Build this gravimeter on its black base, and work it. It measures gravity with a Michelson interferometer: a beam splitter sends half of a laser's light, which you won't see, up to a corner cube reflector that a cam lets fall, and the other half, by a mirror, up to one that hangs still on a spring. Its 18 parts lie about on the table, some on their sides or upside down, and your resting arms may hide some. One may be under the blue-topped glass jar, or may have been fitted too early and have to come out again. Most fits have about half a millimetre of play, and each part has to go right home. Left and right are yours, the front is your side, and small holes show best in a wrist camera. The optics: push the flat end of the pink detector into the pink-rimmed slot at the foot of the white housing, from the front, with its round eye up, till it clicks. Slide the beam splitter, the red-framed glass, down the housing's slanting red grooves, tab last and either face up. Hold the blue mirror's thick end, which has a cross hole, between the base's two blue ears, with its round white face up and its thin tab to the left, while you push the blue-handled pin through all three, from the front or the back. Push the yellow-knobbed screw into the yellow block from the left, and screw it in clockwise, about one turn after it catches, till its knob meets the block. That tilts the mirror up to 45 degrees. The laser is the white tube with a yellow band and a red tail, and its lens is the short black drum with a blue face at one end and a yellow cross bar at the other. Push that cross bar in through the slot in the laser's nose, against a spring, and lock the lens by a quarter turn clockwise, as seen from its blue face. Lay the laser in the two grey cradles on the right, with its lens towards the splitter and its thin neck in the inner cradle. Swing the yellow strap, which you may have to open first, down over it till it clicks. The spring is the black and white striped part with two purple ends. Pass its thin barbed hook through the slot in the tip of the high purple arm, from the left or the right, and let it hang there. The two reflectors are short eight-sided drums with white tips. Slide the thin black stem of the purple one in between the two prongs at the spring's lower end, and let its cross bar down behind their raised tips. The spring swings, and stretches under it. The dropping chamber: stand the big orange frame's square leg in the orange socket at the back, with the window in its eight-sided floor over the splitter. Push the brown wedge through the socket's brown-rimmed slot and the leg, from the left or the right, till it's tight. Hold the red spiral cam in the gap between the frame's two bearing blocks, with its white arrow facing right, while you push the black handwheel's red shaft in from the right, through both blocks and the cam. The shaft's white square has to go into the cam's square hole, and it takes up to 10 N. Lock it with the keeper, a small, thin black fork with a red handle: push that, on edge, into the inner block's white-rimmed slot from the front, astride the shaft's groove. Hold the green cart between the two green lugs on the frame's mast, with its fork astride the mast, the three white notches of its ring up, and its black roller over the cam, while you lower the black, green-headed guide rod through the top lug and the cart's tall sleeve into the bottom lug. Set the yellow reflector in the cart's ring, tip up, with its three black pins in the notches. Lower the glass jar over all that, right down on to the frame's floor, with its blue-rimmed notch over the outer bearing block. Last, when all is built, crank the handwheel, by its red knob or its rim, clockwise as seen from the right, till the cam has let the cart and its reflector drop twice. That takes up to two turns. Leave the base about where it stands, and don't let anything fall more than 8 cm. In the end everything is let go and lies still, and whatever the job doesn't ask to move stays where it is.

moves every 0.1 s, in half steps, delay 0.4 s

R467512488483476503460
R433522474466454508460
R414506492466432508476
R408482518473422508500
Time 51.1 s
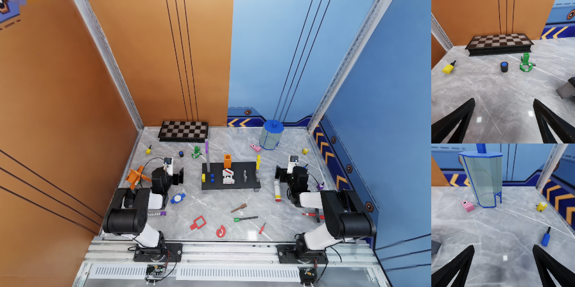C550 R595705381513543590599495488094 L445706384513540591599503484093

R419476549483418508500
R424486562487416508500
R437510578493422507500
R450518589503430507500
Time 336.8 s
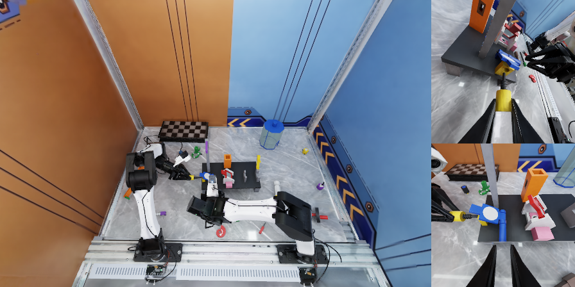C550 R496699349501553585600499499022 L468703365586542472500444417024

L499492490
L499494490493500500490
L499494490493500500490
L499494490493500500490
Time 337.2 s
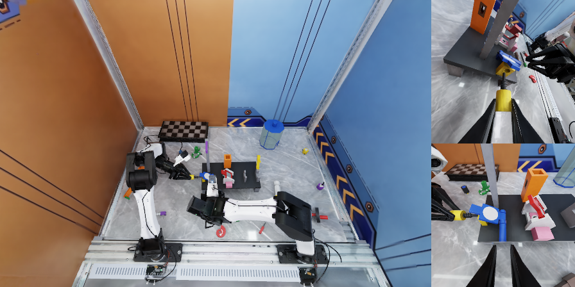C550 R496699349501553585600499499022 L468703366586542472500444417024

L499494490493500500490
L499494490493500500490
L499494490493500500490
L499494490493500500490
L499494490493500500490
L499494490493500500490
L499494490493500500490
L499494490493500500490
L500492493493500500490
L500492493494500501490
L500492493494500501490
L500492493494500501490
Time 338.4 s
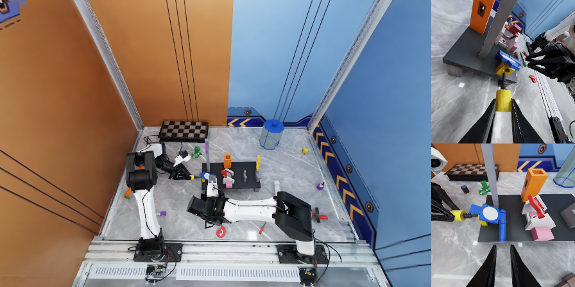C550 R496699349501553585600499499022 L468703366586541472499444417024

L500492493494500501490
L500492493494500501490
L500492493494500501490
L497490491493498500490
L493486488492496497490
L498486489494496498490
L506484492
L509482494
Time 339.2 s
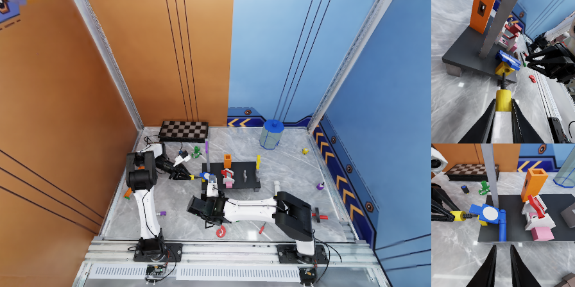C550 R496699349501553585600499499022 L468703365586541471500443417024

L508482498
L507484500
L507486500
L507486500
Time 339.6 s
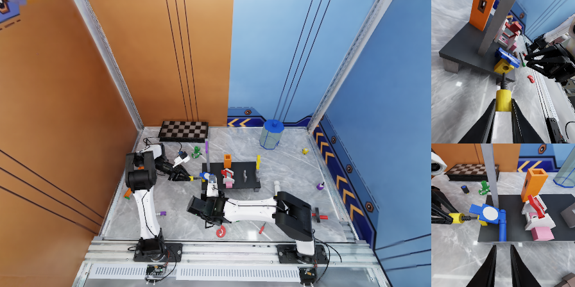C550 R496699349501553585600499499022 L468704364587540471501441419024

L507486500
L506486499
L504488501
L504492501
L504496498
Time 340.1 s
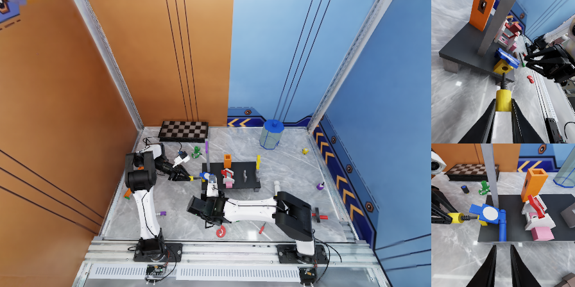C550 R496699349501553585600499499022 L468703364587541472501441419024

L504498498
L502498497
hold
hold
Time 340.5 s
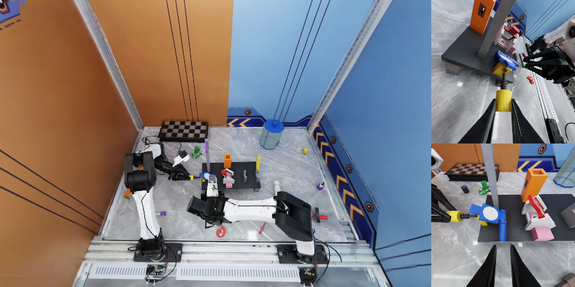C550 R496699349501553585600499499022 L468702364587541473502442419024

hold
L504498498
L507498497
L505500496
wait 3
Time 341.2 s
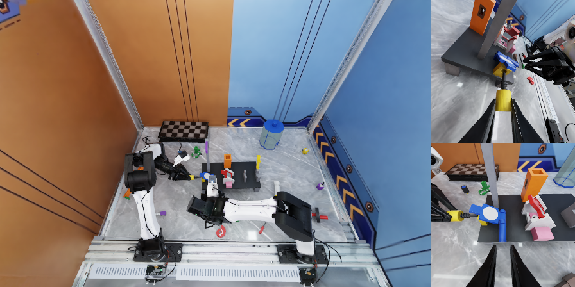C550 R496699349501553585600499499022 L468702364587540473501442419024

hold
L499500502
L501500503
hold
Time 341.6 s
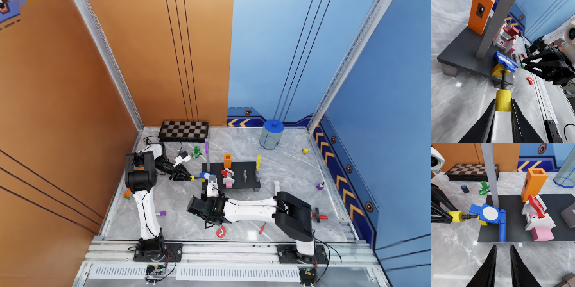C550 R496699349501553585600499499022 L469702364587540472501441419024

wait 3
L499502504501502498490
L499504504
L499502504
L501504503
L500504500
L500506500
L500506500
L500506500
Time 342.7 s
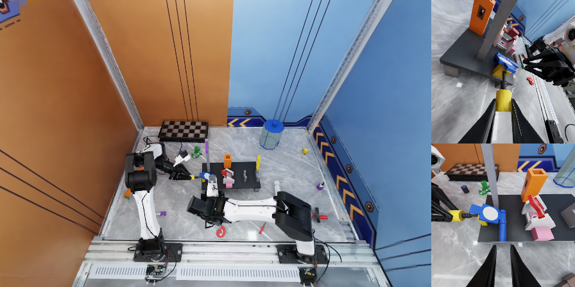C550 R496699349501553585600499499022 L469701364587540473501442419024

L501506498
L499506497
L501506496
L501502496
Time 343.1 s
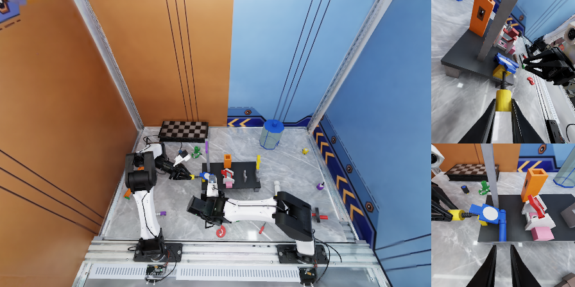C550 R496699349501553585600499499022 L469701365587540473501443418024

L501498496
L501496496
L501496496
L501496496
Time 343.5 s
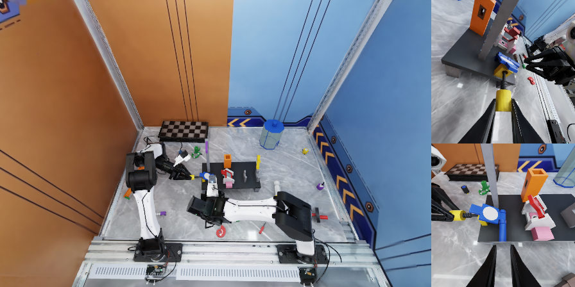C550 R496699349501553585600499499022 L469702365587540472500442418024

L501496496
L501496496
L501496496
L501496496
L501496496
L501496496
L501496496
L501496496
L501496496
L501496496
L501496496
L503496495
L503496495
L503496495
L503496495
L503496495
L501498496
L503498495
L503498495
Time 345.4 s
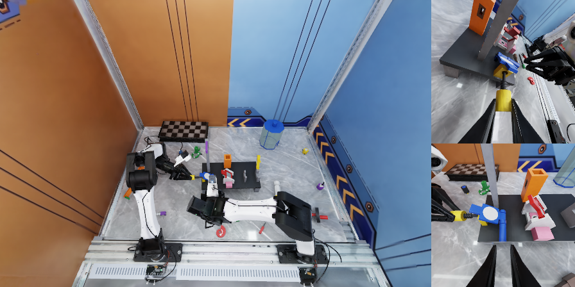C550 R496699349501553585600499499022 L469702365587540472500442418024

L505498496
L507498497
L511498498
L516498498
L514498500
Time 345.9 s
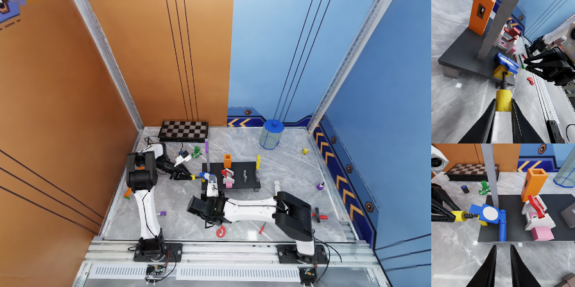C550 R496699349501553585600499499022 L470702365587539472500441419024

L515498503
L514498505507498500490
L514500505509500501490
L517500507512500501490
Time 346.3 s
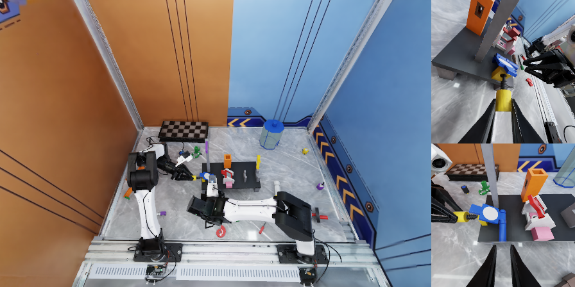C550 R496699349501553585600499499022 L472702364587539470500439421024

L520500506513502502490
L520500506516502501490
L524500507516502501490
L500500500500500500490
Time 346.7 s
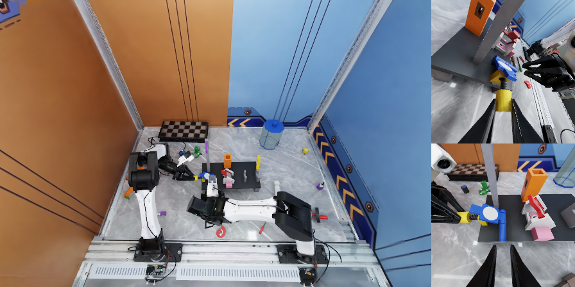C550 R496699349501553585600499499022 L473702364588537470500436423024

hold
hold
hold
L499500504503500499490
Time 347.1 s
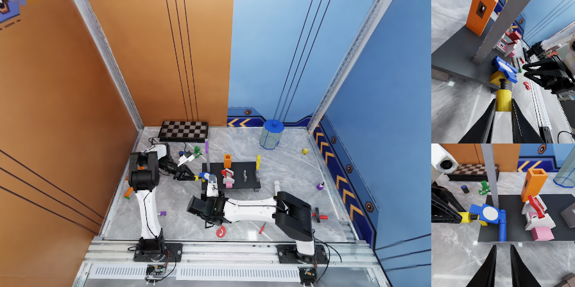C550 R496699349501553585600499499022 L474702364588537470502434425024

L498502511506498499490
L495504514506496499490
L501502513507496497490
L508500513507498497490
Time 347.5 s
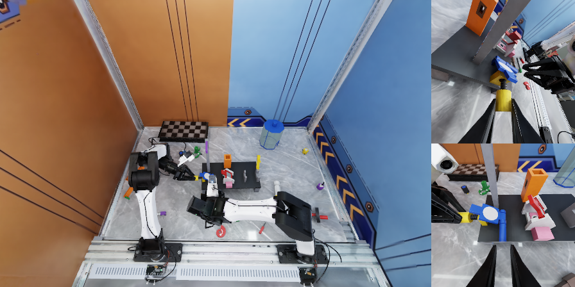C550 R496699349501553585600499499022 L474702364588537470502434425024

L509500511505498496490
L509500511505498496490
L511500512505498496490
L511500512505498496490
L511500512505498496490
L511500512505498496490
L510500509505498496490
L510502509505496496490
L510502509505498496490
L509502511505498496490
L510502509505498496490
L510502509507498497490
L509502511507498497490
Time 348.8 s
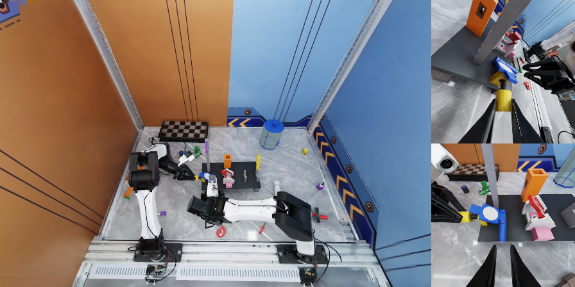C550 R496699349501553585600499499022 L474702364588537470502434424024

L509502511507498497490
L509502511507498497490
L502500508505498496490
L496500507504498498490
L494500506
L489500505507500500490
L485500504510502499490
L488502504516506501490
L489502505521508502490
L493504503518506502490
L498504503515504503490
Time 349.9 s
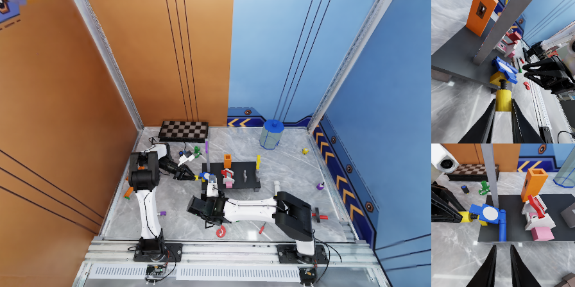C550 R496699349501553585600499499022 L474702364588537470502435424024

L496504502514504505490
L496504502512504503490
L496504502514504505490
L496504502512504503490
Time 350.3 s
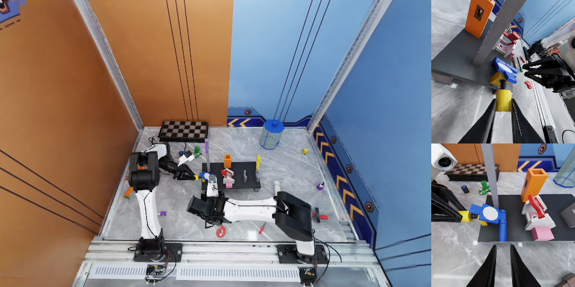C550 R496699349501553585600499499022 L474701364588537470500438422024

L496504502512504503490
L495504504512504503490
L496504502512504503490
L496504502512504503490
L495502504511502505490
L496502502508502503490
L496504502
L496504502
L496504502
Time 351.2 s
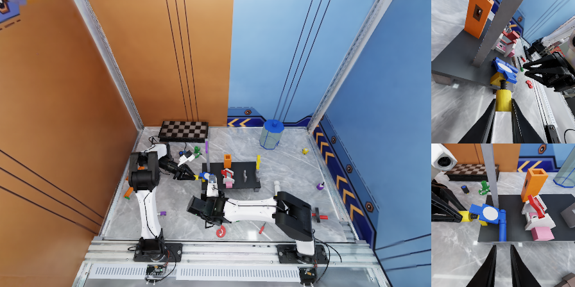C550 R496699349501553585600499499022 L474702364587539470499440420024

L496504502
L496504502
L496504502
L496504502
L499504502
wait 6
L494502501
L489504502
L496502499
L503502499
hold
hold
hold
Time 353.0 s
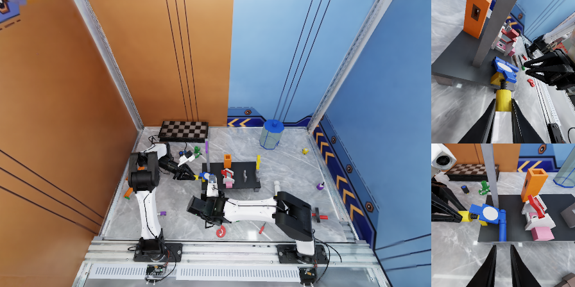C550 R496699349501553585600499499022 L474702364587540470499443418024

hold
L499502502497498501490
L498504503496498502490
L499504502
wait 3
L500502500
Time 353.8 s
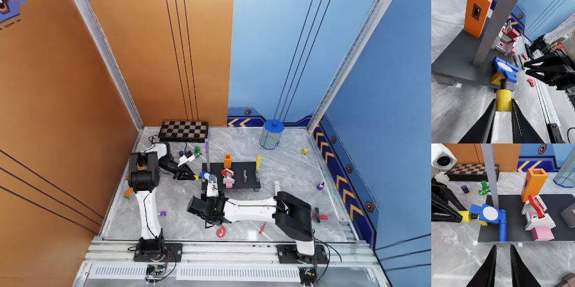C550 R496699349501553585600499499022 L474702364586541470499442419024

L502502501
hold
hold
L502502501
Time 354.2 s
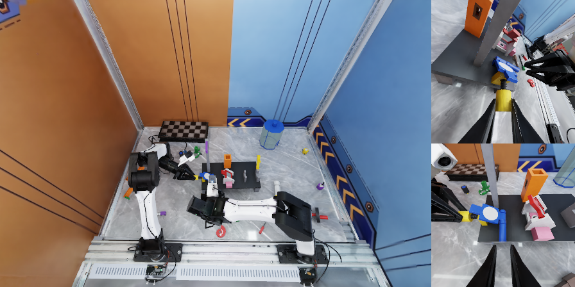C550 R496699349501553585600499499022 L474702364586541471500441419024

hold
L503502502
L506502502
L511502502
L516500501
L522500500
L524498500
